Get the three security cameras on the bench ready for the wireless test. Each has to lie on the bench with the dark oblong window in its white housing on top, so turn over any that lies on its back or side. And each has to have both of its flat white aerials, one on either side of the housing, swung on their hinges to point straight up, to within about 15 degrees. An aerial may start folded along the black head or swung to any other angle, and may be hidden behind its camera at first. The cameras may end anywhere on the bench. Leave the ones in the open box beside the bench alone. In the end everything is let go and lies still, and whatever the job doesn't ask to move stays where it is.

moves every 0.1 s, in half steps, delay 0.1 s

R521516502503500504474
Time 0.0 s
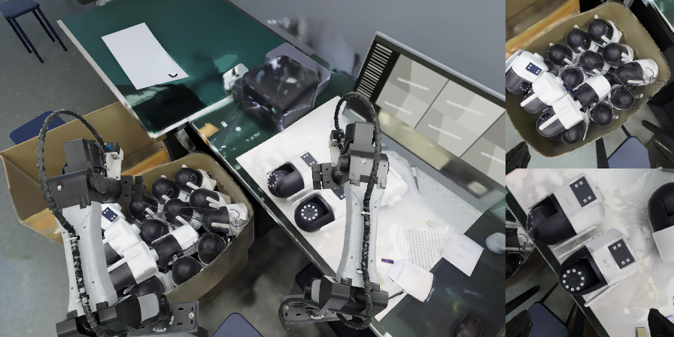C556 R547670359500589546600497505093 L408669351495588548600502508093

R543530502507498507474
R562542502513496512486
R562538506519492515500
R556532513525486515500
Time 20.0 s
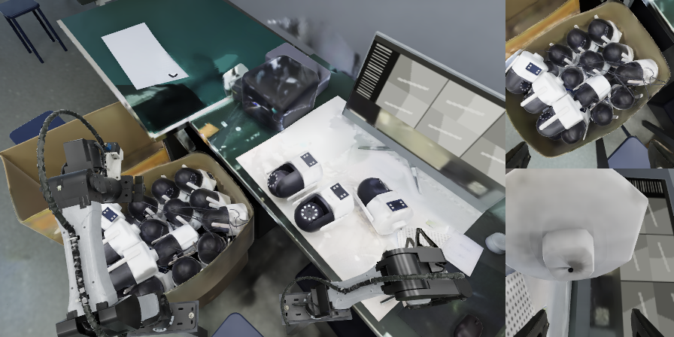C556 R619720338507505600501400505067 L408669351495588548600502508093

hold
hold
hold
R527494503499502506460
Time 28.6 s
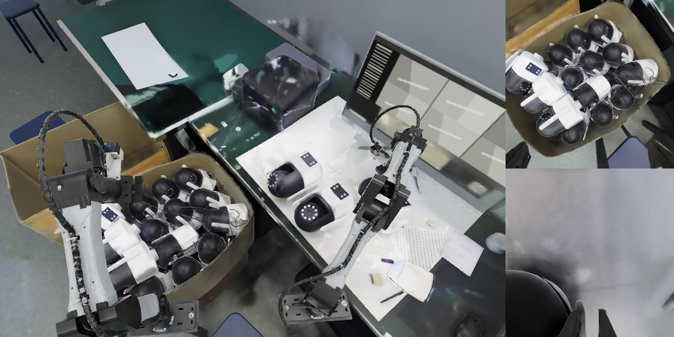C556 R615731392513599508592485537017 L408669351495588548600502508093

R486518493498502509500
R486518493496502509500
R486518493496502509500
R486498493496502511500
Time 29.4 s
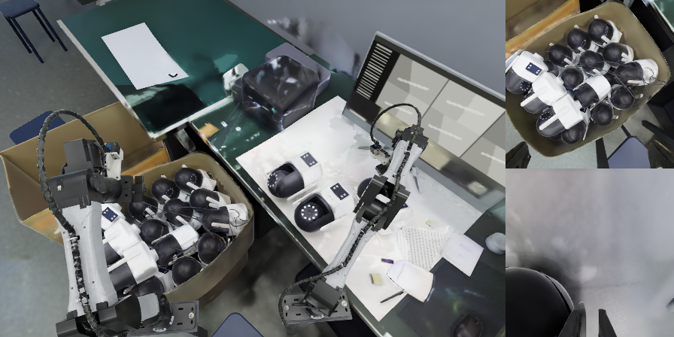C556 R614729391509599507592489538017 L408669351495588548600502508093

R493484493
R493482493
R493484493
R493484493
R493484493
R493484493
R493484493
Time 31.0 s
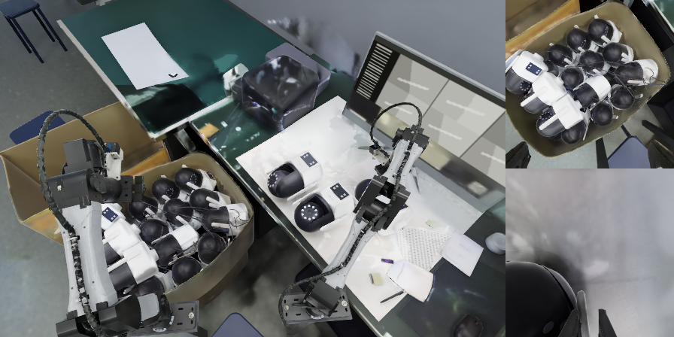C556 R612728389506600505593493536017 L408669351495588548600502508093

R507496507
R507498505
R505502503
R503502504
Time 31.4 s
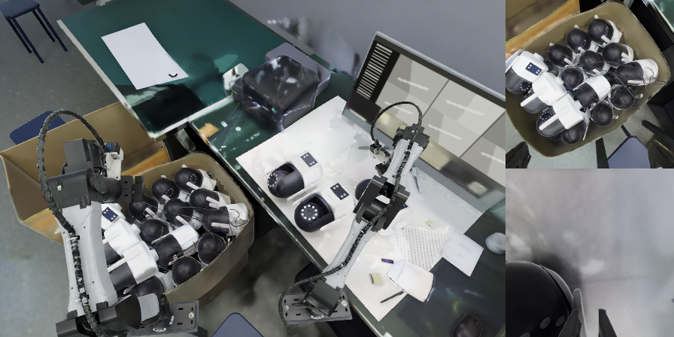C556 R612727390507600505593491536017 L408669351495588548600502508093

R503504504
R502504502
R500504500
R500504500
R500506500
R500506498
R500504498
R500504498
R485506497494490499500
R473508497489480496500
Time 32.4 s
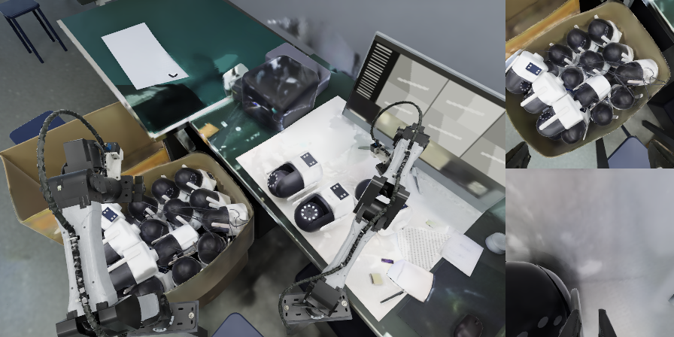C556 R613727390508600506592491537017 L408669351495588548600502508093

R475508497489480496500
R481502498491486498500
R493494495498494498500
R496500493
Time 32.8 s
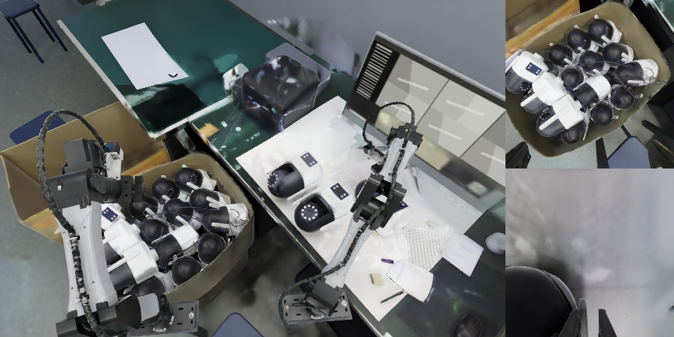C556 R610729391509600503589491545017 L408669351495588548600502508093

R498504492
R498508492
R498512492
R498516492
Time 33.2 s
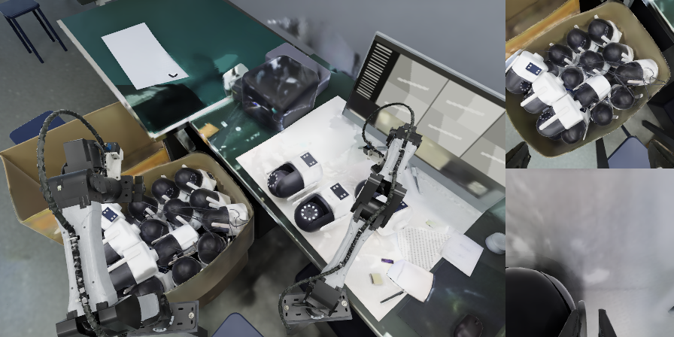C556 R610729391510599504588490546017 L408669351495588548600502508093

R498522492
R498528492
R498534492
R496532493495500503500
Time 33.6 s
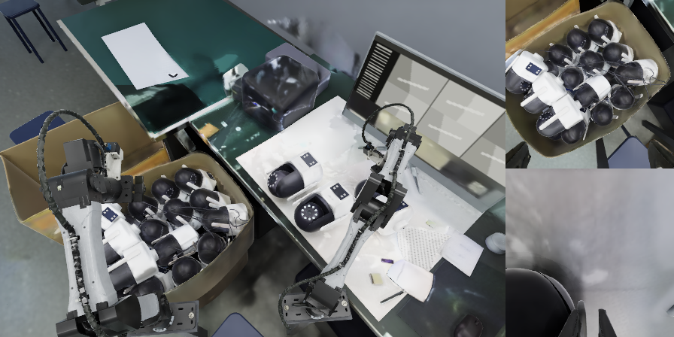C556 R610730391511599505588488546017 L408669351495588548600502508093

R496532491493500505500
R494532489493502505500
R496532489493502505500
R494532491493502505500
R494532489493502505500
R494530489493502505500
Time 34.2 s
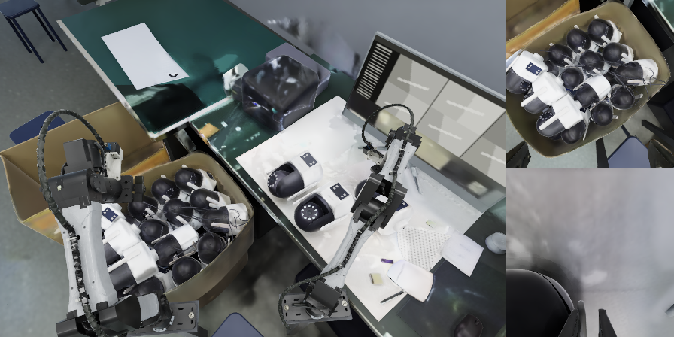C556 R610730391511599505588488546017 L408669351495588548600502508093

R492528489493502505500
R492526491493502505500
R490526490493502505500
R492526489493502505500
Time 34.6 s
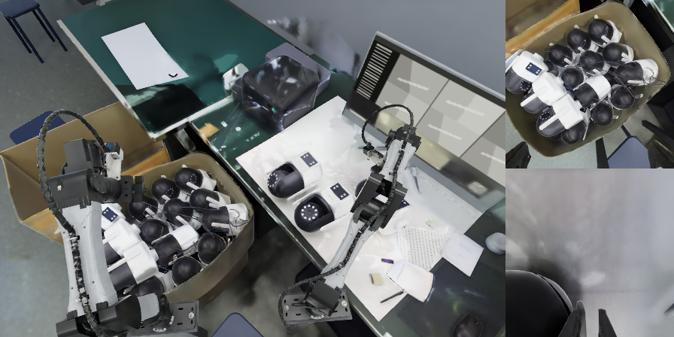C556 R611730392512599506588487546017 L408669351495588548600502508093

R492526489493502505500
R492524489493502507500
R492524489493502507500
R492524489493502507500
R490524490493502507500
R490524490493502505500
R490524490493502505500
R494512491493502507500 L521514512506506499460
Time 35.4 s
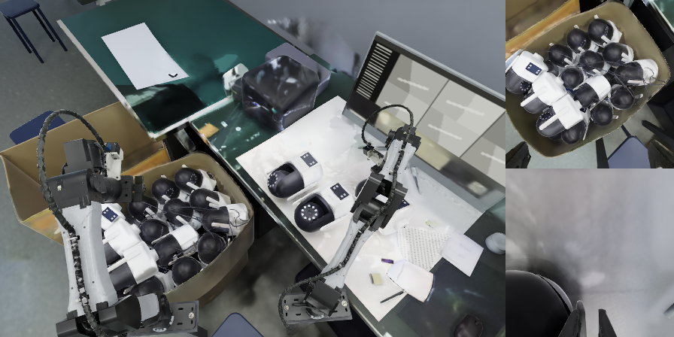C556 R611730392512599506588487546017 L408669351495588548600502508093

R498500492493502507500 L542526524510510498460
R498492492493502507500 L562538535517516495460
R495484493495502505500 L566534544525516493460
R495476493 L565528550529514494460
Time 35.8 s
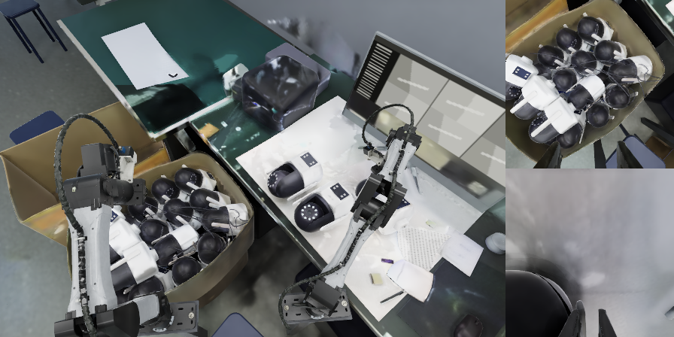C556 R611731392511599504588489547017 L415676353500588548600500500035

R495476493 L545510544527510495475
R495472495 L546508546527510493492
R495466497 L550514547529512490500
R498462498 L564526546531518490500
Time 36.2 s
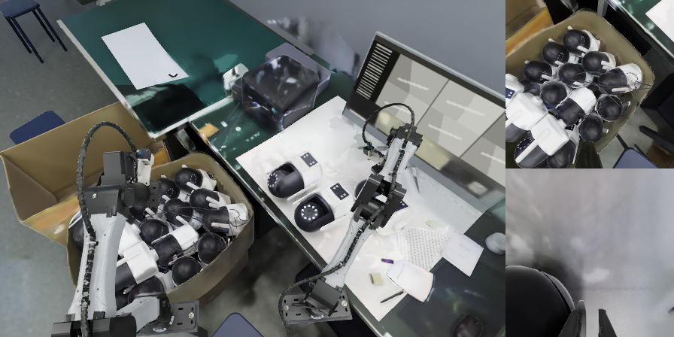C556 R610730391509600502588491547017 L423682358506583555600498492000

R500464502 L553514538525514491500
R501468504 L553508542529514490500
R503474504 L556506548531516490500
R503476505 L571524547530520488500
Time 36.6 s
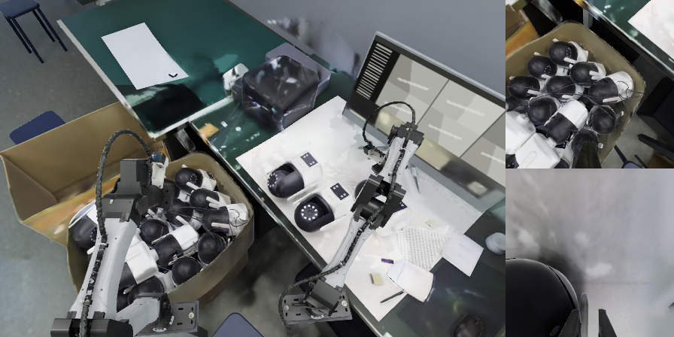C556 R610728390508600501588492547017 L432688362513578561599496484000

R503476505 L553510538526516489500
R503476505 L553506542528516488500
R503480505 L560506547530518486500
R503486504 L575520546530522486500
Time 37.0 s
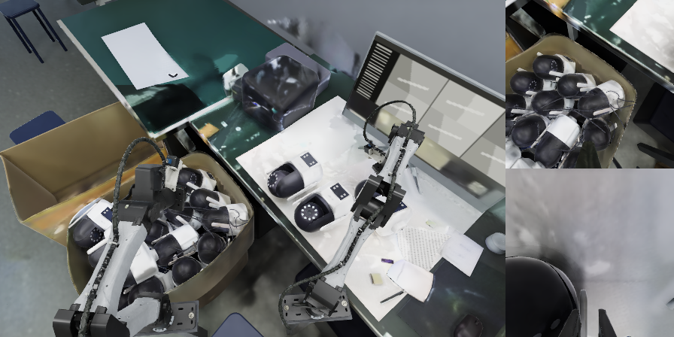C556 R610726390509600501588492546017 L440695366522572566596495474000

R500492502 L558512537524518487500
R500492502 L557512542524518487500
R501492504 L562510547528520486500
R501492504 L575524548528524486500
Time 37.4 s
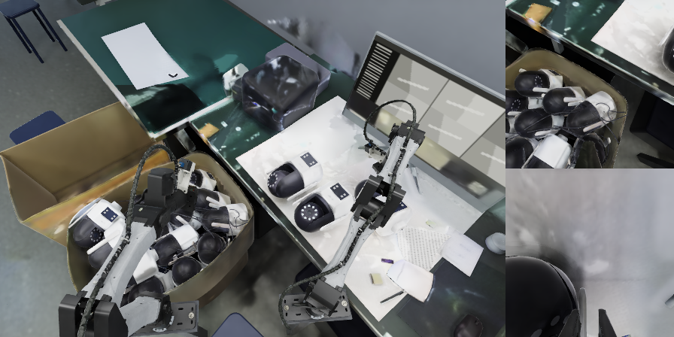C556 R610726390509600502588491546017 L448700370531566569593493464000

R502492502 L558516537522518487500
R500496502 L559508539526520487500
L564504542530522486500
L578518544530526486500
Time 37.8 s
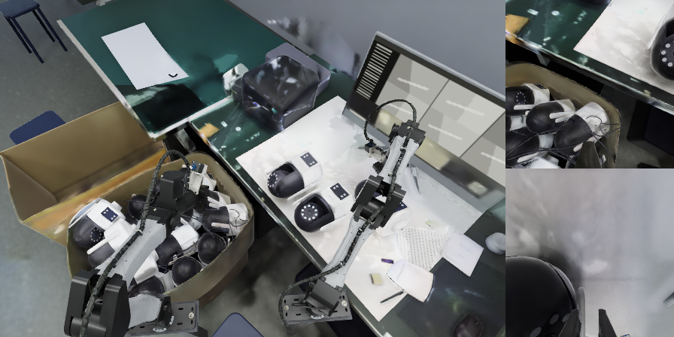C556 R610725391509600502588491546017 L457707375540559570589491455000

L560512533524520489500
L560506535526522487500
L565502540530524486500
L578518542530528486500
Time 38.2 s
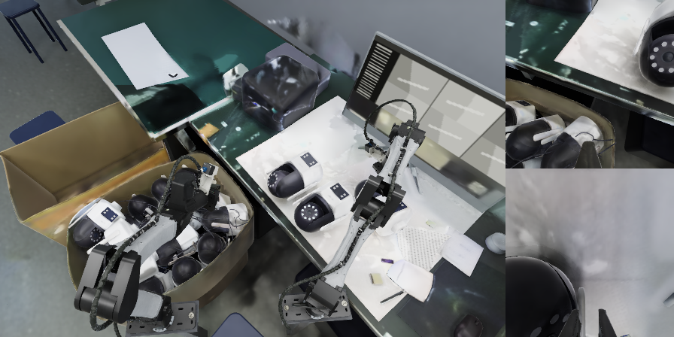C556 R610725391509600502588491546017 L466713380550552569584490447000

L560512527524524489500
L560506527526524489500
L564500534530524486500
L577516540530528486500
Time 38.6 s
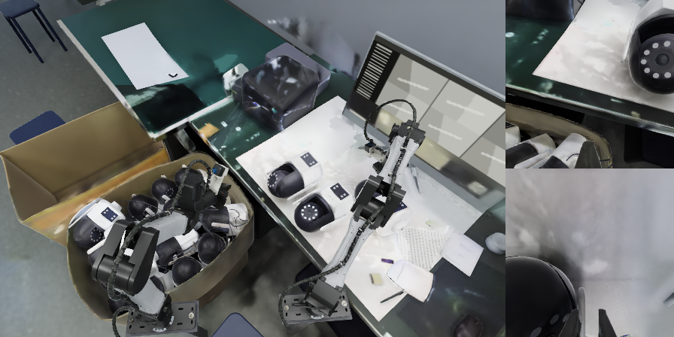C556 R610725391509600502588491546017 L474720384559546567578490438000

L561504531524524489500
L562490536530524486500
L569484541533524483500
L576500544531526484500
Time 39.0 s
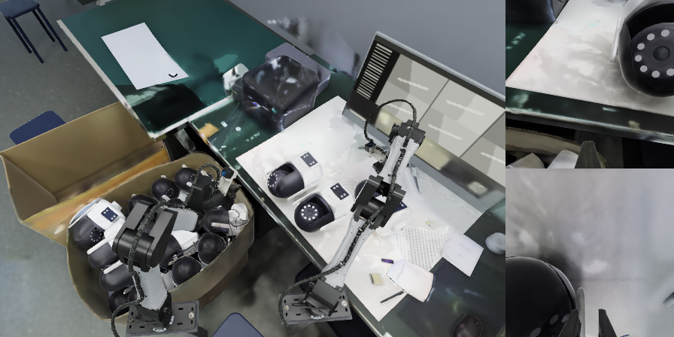C556 R610725391509600502588491546017 L482727388567539563571491430000

L563504528524524489500
L551496522522520489500
L545486524522518489500
L545492522521516492500
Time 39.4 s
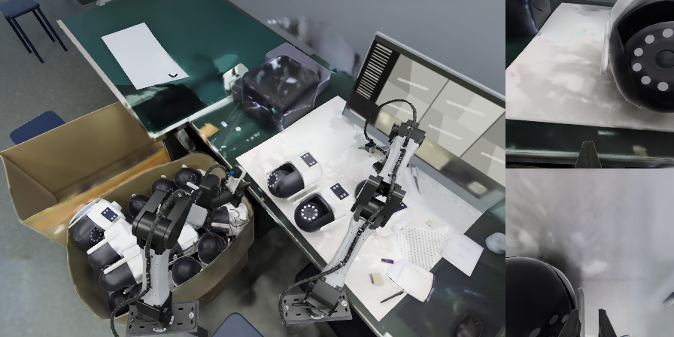C556 R610725391509600502588491546017 L491732393575532559564492423000

L540502516517516493500
L535502511513514495500
L531498510513512495500
L526496507511510496500
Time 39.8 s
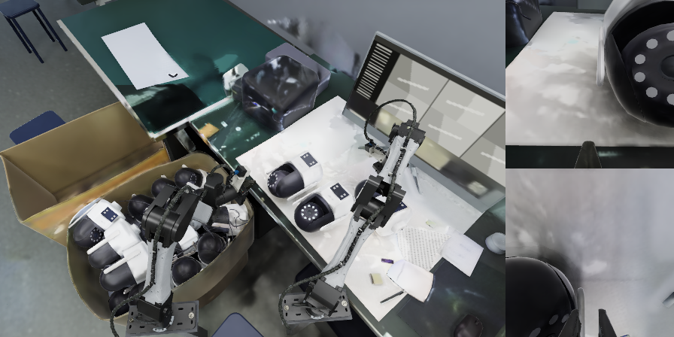C556 R610725391509600502588491546017 L495734395578528556559494420000

L526498507511510496500
L524502507511510496500
L524504507509510496500
L519500504509508496500
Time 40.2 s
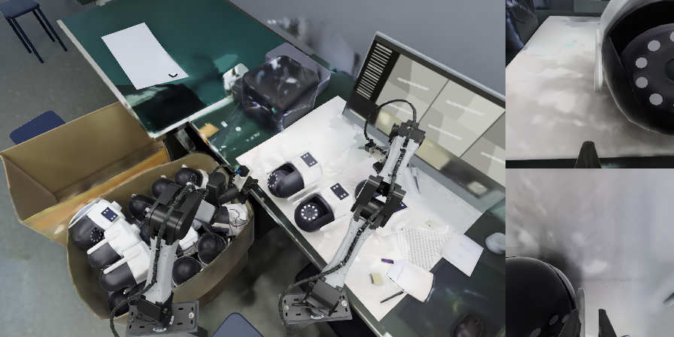C556 R610726391509600502588491546017 L498735397580525554557495418000

L516496501508506498500
L514492499508506498500
L512492500508504498500
L510492500508504498500
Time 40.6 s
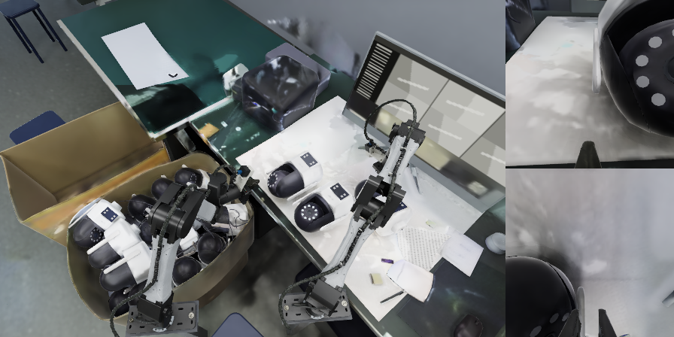C556 R610725391509600503588490546017 L499735397581525554556495417000

L510492500508504498500
L508494500506504499500
L506498501
hold
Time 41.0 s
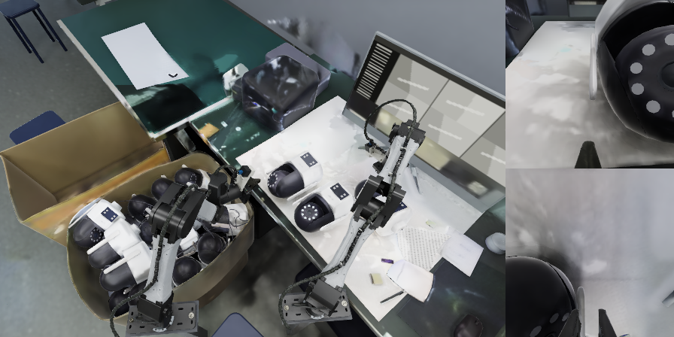C556 R610725391509600503588490546017 L500734397582523553555497417000

hold
hold
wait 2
L513498505
L527496511
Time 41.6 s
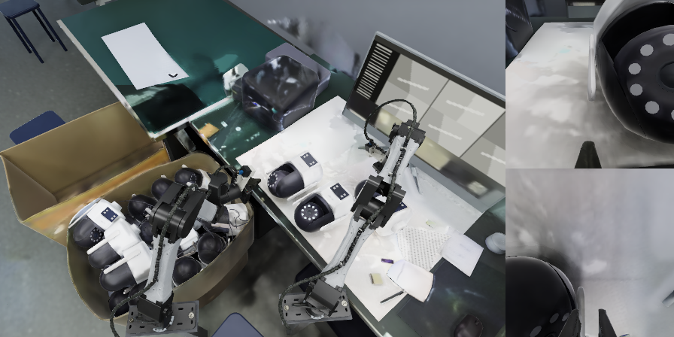C556 R610725391509600503588490546017 L500734397582522553554498416000

L541490520
L544488526
L529478523494496501500
L512470518490494502500
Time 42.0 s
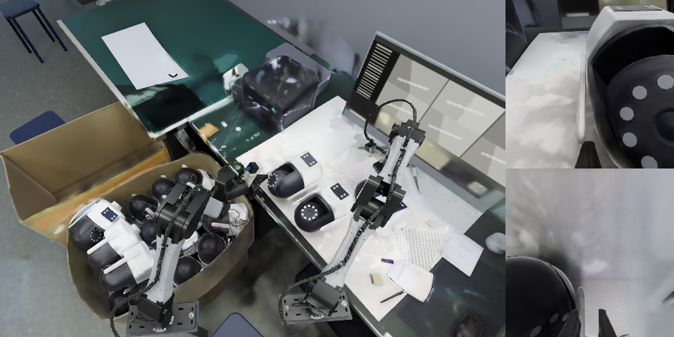C556 R610725391509600503588490546017 L508730400584519551552500414000

L500460512491494504500
L498440513492492502500
L505412515496494501500
L512396520500494498500
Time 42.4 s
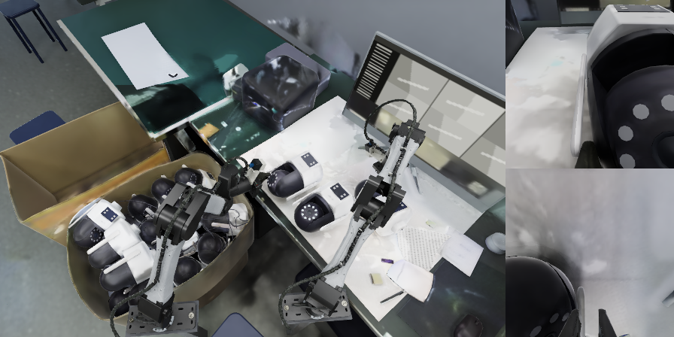C556 R610725391509600503588490546017 L509728401583523550552498415000

L517400523502494498500
L518412521498494498500
L509440515496494499500
L500462508494494501500
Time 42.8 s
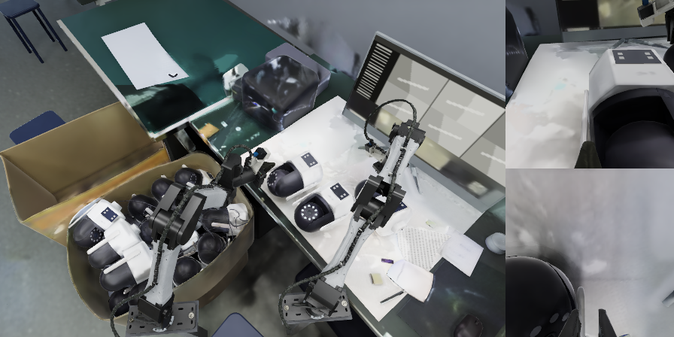C556 R610725391509600503588490546017 L513716404584521550552500414000

L493472504496492499500
L491472504496492499500
L493466504500494498500
L493466504500494498500
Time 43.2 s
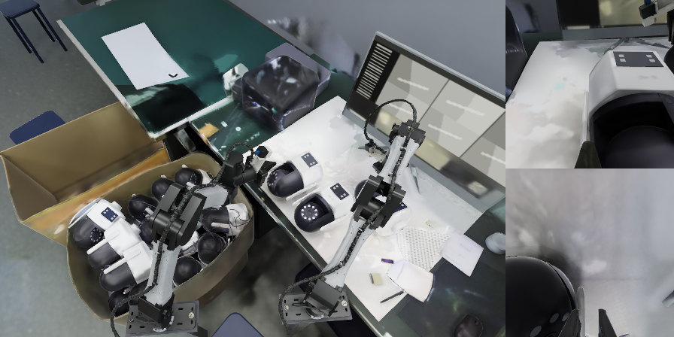C556 R610725391509600503588490546017 L514717404583523550552498415000

L495466503
L496476503
L496492501
L498506500
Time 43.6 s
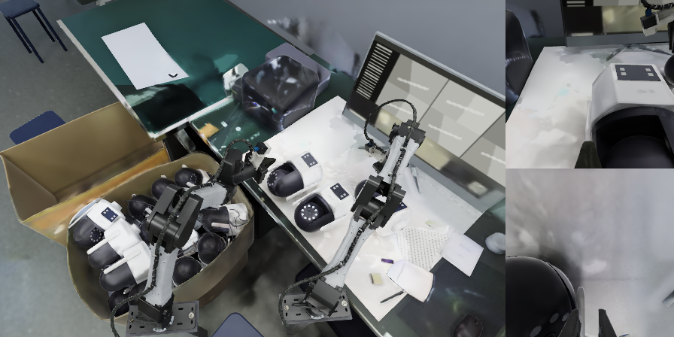C556 R610725391509600503588490546017 L513711404582522552554498416000

L500508500
L500506500
L500506500
L500506500
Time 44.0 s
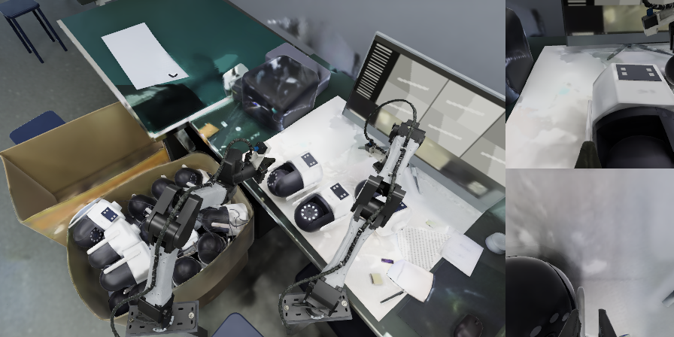C556 R610725391509600503588490546017 L513712404582522553554498416000

L500504500
L500504500
L500504500
L500504500
L500504500
R503480495507500507511 L500504500
R505460493516500511511 L500504500
R513420475525500515506 L500504500
R522382455532500516500
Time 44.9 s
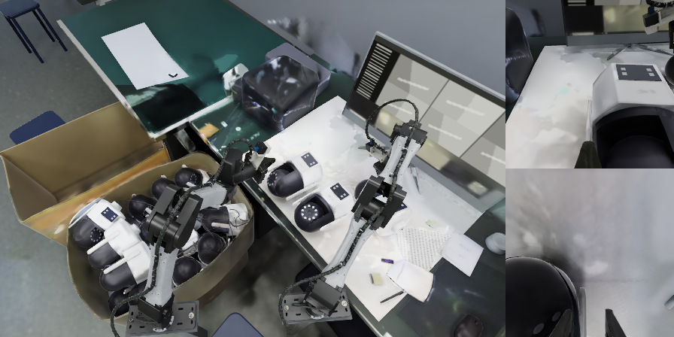C556 R610724390506600506589492545027 L513712404582522553554498416000

R520370429532498516500 L500504500
R516376415532496516500 L500504500
R501408412525492515500 L500504500
R494442418522492516500
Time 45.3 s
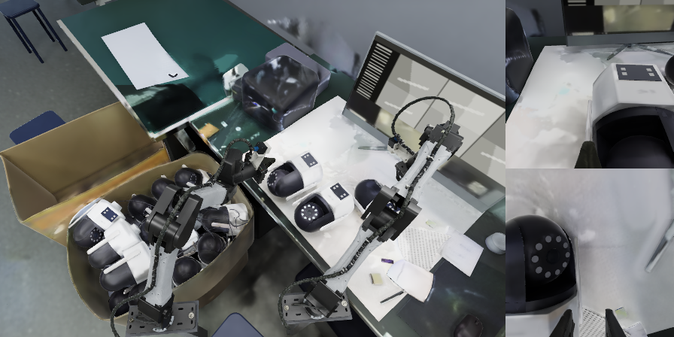C556 R616704379501597523591490540027 L513712404582522553554498416000

R491466426518490517500
R493484456513490512500
R497492454514492509500
R493500442516492509500
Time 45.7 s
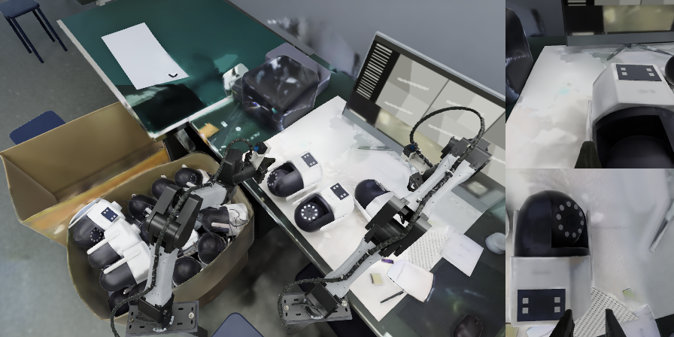C556 R617697366495595530592493539027 L513712404582522553554498416000

R491498426518492509500
R504490448519494502500
R505502454518494500500
R497522456519492504500
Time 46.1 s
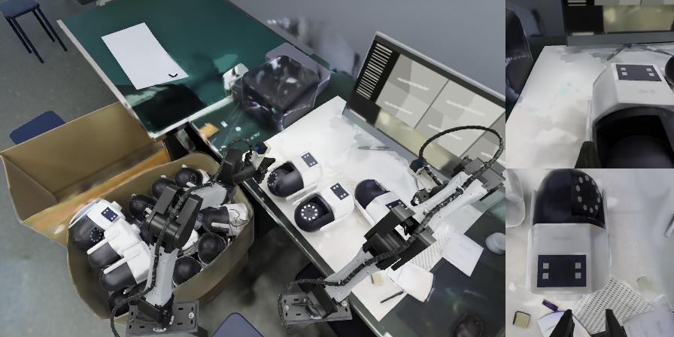C556 R615697354490594534592496538027 L513712404582522553554498416000

R493536446520492506500
R502524457517494503500
R507522472518494498500
R505522487516492497500
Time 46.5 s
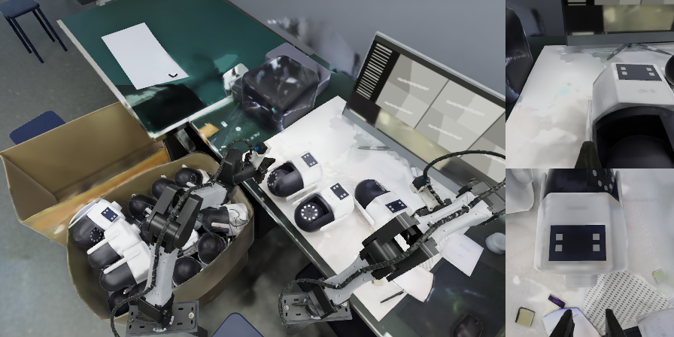C556 R614702344486591540593498538027 L513712404582522553554498416000

R502528489514492499500
R506524489512494500500
R508520488510496500500
R505514493510496500500
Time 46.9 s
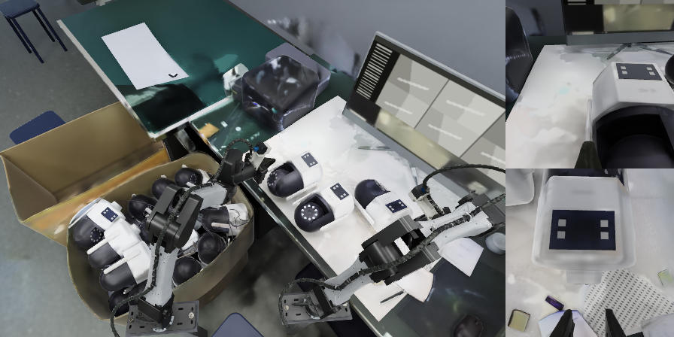C556 R614707341485589544592496540027 L513712404582522553554498416000

R503512495508496500500
R501510496508498500500
R501510494508498500500
R500512492508498500500
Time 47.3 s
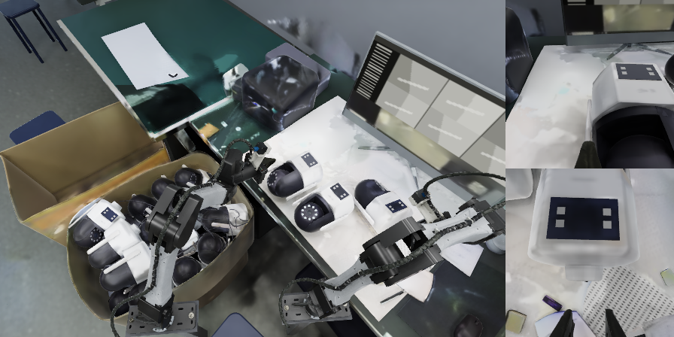C556 R615710339484588546591496540027 L513712404582522552554498416000

R501506496506498501500
hold
hold
hold
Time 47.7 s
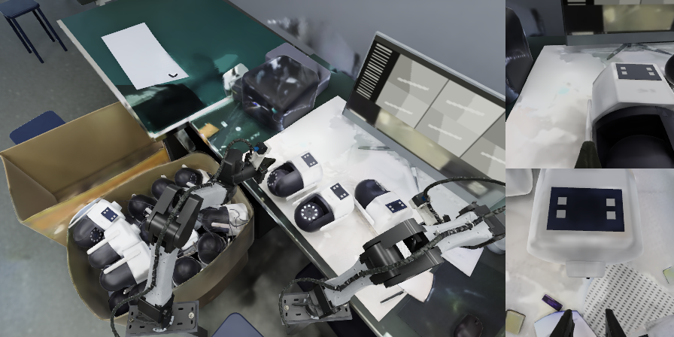C556 R615711338484587547591495540027 L513712404582522552554498416000

hold
hold
hold
hold
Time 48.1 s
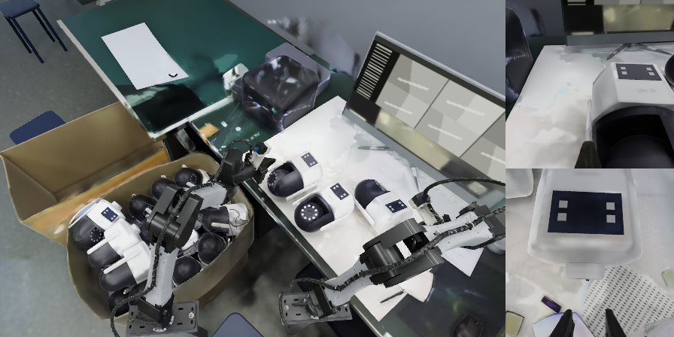C556 R615711338484586548591494541027 L513712404582522552554498416000

hold
hold
hold
R495516507499502504540
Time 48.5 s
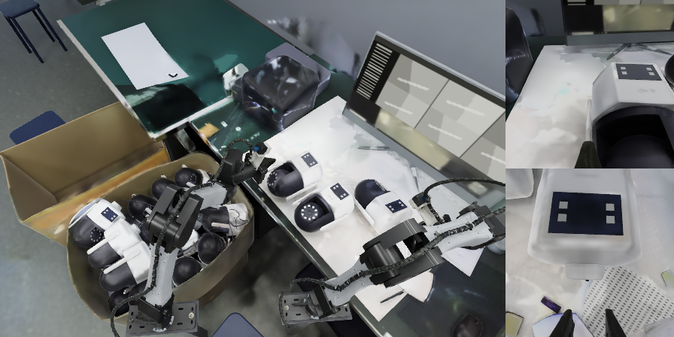C556 R615710338484586548591494541027 L513712404582522552554498416000

R490530512497502507540
R488546521495504507522
R487554525496504509500
R489554527495504507500
